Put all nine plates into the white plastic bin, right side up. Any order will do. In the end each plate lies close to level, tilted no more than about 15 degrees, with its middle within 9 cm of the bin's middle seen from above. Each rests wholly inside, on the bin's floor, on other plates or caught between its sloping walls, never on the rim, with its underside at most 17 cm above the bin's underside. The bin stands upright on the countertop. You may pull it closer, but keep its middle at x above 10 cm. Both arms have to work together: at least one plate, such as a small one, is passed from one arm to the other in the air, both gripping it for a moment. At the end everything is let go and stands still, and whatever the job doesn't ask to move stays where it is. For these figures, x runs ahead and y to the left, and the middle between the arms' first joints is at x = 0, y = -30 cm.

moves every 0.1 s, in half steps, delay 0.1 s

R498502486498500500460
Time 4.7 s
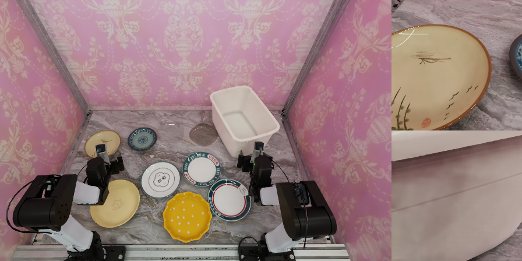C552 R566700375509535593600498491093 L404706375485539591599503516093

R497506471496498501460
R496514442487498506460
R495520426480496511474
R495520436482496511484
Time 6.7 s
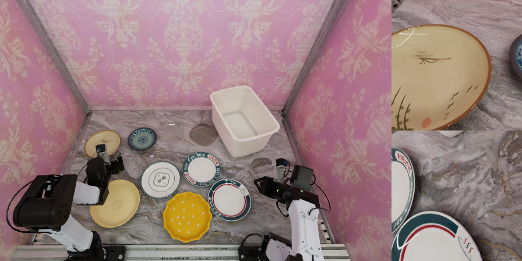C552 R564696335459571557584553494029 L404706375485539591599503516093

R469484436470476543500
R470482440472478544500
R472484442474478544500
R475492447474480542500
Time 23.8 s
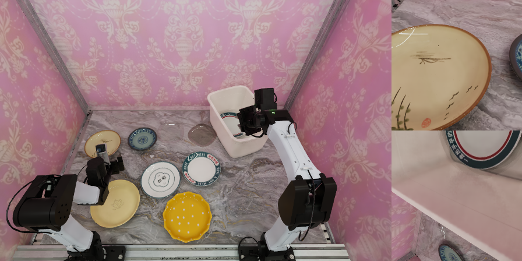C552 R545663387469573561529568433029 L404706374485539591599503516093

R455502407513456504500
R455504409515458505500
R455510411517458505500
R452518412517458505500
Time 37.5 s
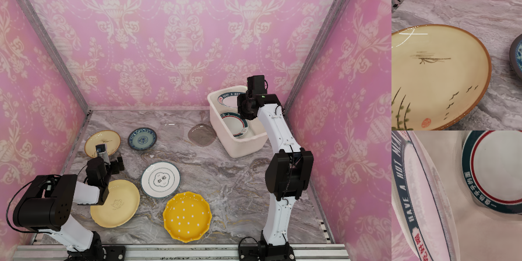C552 R551669412487575565508566425005 L404706374485539591599503516093

R502562521507498497495
R502540521509498497495
R502542523509496497495
R502556521507498497495
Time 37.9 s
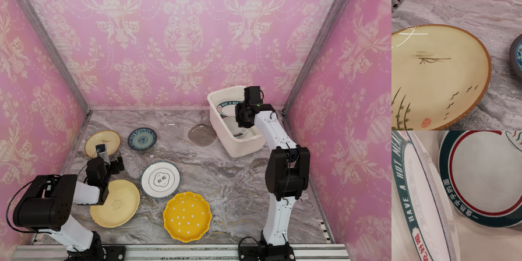C552 R551681412487576563509564424005 L404706374485539591599503516093

R503564517
R502568511498498498495
R502556511
R502542511500498498495
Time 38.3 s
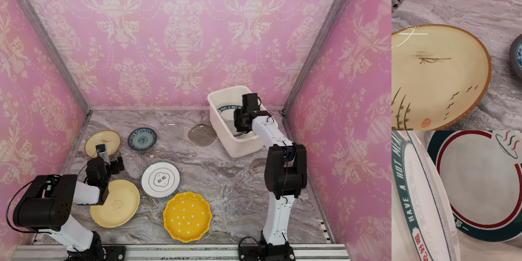C552 R551691413487577563509564424005 L404706374485539591599503516093

R502534511
R503530509
R503524507
R504524503498496498495
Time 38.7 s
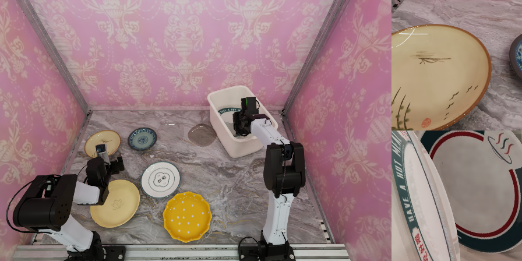C552 R551696414487577563509564424005 L404706374485539591599503516093

R504522503496496497495
R504526499496498497495
R505528497494498497495
R505530495494498497495
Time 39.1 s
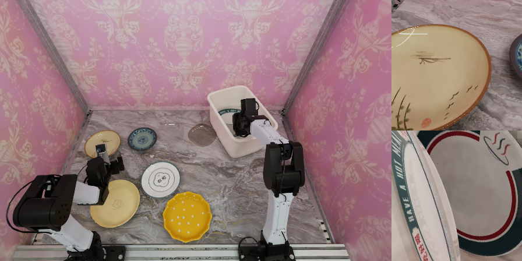C552 R551698414487577562509564423005 L404706374485539591599503516093

R505526497494498497514
R505522497496498497510
R504518499496498497508
R505520495494498497500
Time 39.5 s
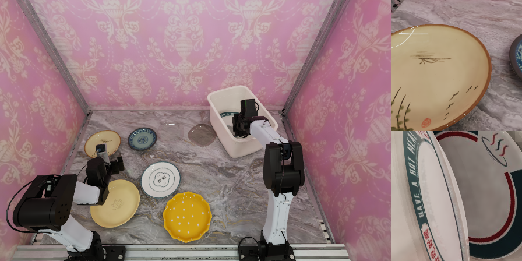C552 R551698414487576563509564424016 L404706374485539591599503516093

R506524491492498497500
R506526489490498496500
R506526489490498496500
R506526489490498498500
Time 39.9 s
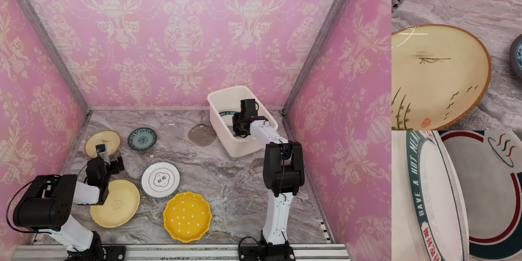C552 R551698415487576564510565425016 L404706374485539591599503516093

R504520490492500499500
R501512492
R501504496
hold
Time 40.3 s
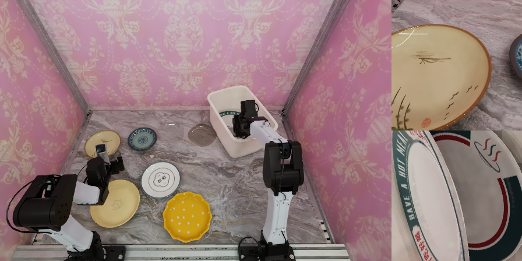C552 R551701414487578561510562423016 L404706374485539591599503516093

hold
hold
hold
hold
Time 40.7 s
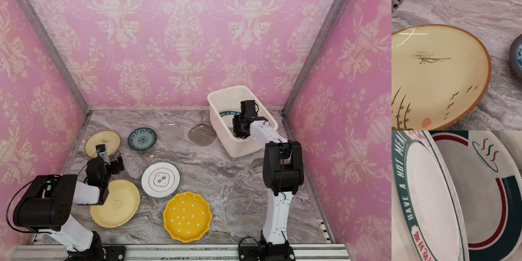C552 R551701413487578561510562422016 L404706374485539591599503516093

hold
R499514492492498497504
R501530482483496495500
R501538480477496492506
R501536484477496492500
R500530488477496492505
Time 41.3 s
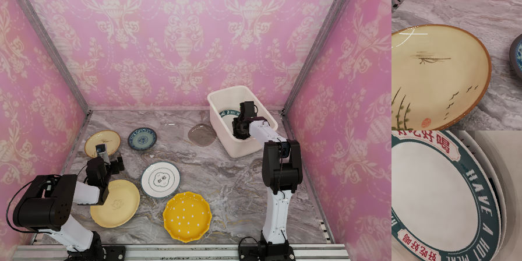C552 R551705411488583555512556418021 L404706374485539591599503516093

R501534484477494490500
R501534484477494490505
R499534482477496492500
R500504488487498494500
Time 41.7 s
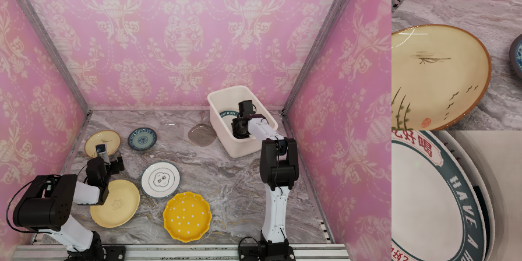C552 R552709411489587547516549414027 L404706374485539591599503516093

R499478492494500497500
R502444488500502498500
R500418488504502501500
R497380481508498501500
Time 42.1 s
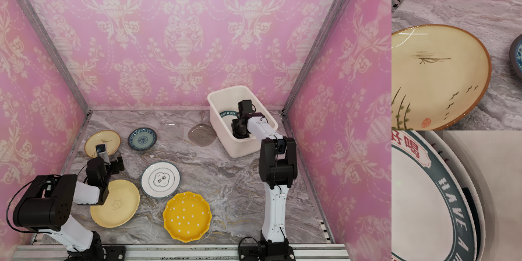C552 R552710410489589544517545412028 L404706374485539591599503516093

R494346479510492504500
R479324470511480506500
R463324457509466506500
R448344438507456507500
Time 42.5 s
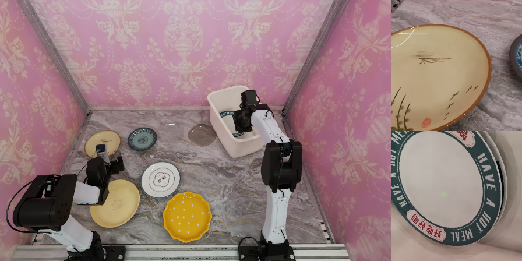C552 R551691409486586548520550416028 L404706374485539591599503516093

R438360426507450507500
R427386416511448508500
R416398414515446509500
R408422413517446509500
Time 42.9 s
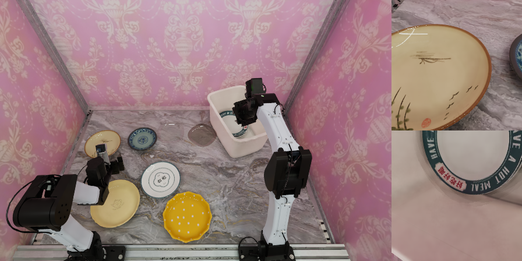C552 R544672403473583549535556425028 L404706374485539591599503516093

R407446417514448511500
R426468434513460508500
R429478443515462509500
R427480442517462509500
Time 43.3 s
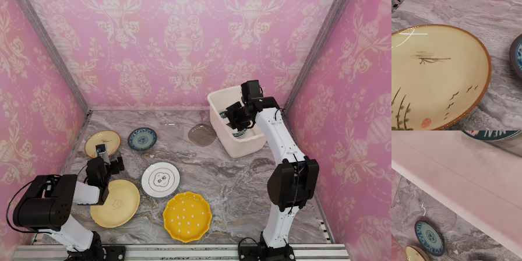C552 R533667391460579545549561437028 L404706374485539591599503516093

R428478445518464511500
R425478444520464512500
R425482444520464514500
R427486444520464514500
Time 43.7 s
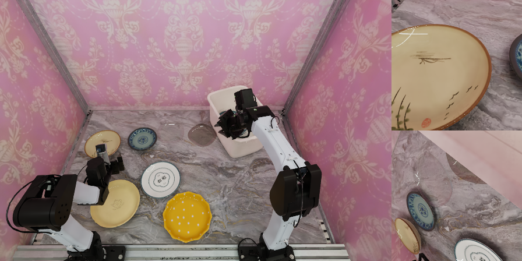C552 R523669383450577540556564448028 L404706374485539591599503516093

R425490444520464514500
R425494444520464516500
R424496446520464516500
R424500446519464518500
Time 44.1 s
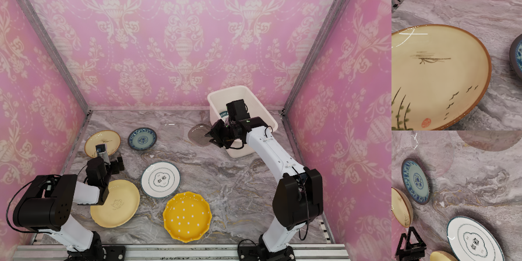C552 R513674374441573534561568460028 L404706374485539591599503516093

R426504446519464518500
R427506444519464518500
R428508447519464520500
R428510449519464520500
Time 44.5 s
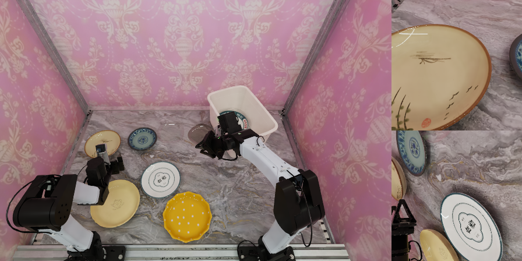C552 R502682364431568525563573474028 L404706374485539591599503516093

R430512449519464520500
R433518452519466520500
R439526455517470519500
R446530460513472517500
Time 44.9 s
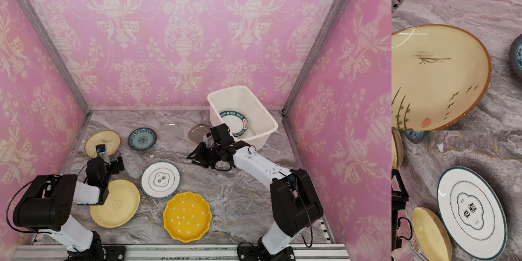C552 R495689357425564518562577485028 L404706374485539591599503516093

R456522472510478514500
R465522478506482511500
R475520479503486509500
R480522476501488506500
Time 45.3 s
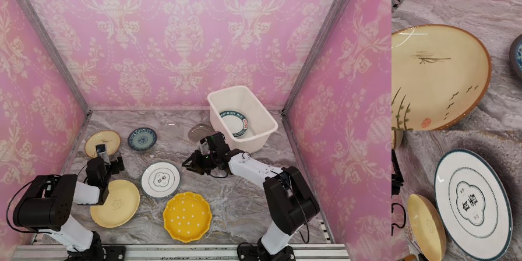C552 R490694353421560513560580493028 L404706374485539591599503516093

R482520476499490504500
R483518479497490504500
R485514481497492504500
R487516481497492504500
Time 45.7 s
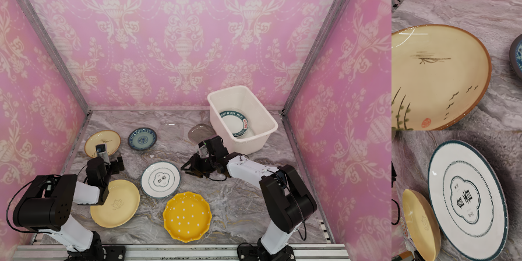C552 R489698351421560511560580494028 L404706374485539591599503516093

R487516480497492504500
R487516480497492504500
R487512481497492504500
R489506484497492504500
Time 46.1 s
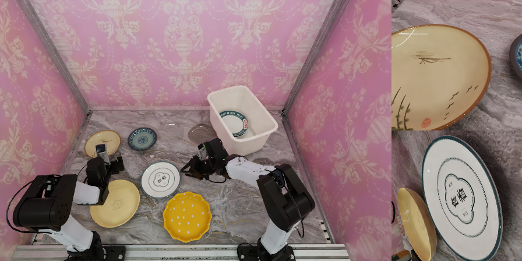C552 R489701350421560510560580494028 L404706374485539591599503516093

R488500486497492504500
R490500486497494504500
R490498486497494504500
R490498486497494504500
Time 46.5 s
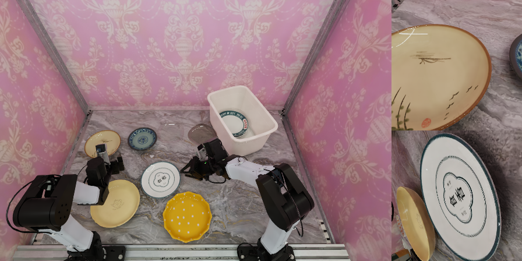C552 R488701349420560509560580494028 L404706374485539591599503516093

R492500488498494502500
R495500493
R499502496
hold
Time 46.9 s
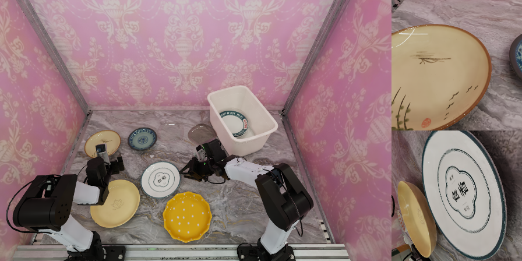C552 R487701348420559507559581495028 L404706374485539591599503516093

hold
hold
R493520507504502503500
R484542511508502503500
R486564510506502503500
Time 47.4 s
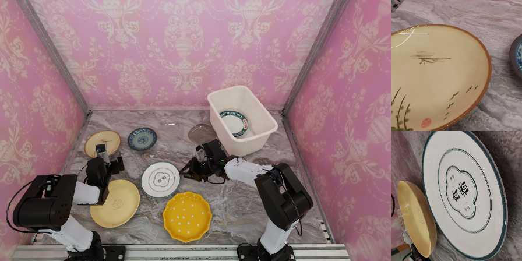C552 R487702348419559507559581496028 L404706374485539591599503516093

R490574508
R494554511502504502500
R494534513504506503500
R490520512504506503500
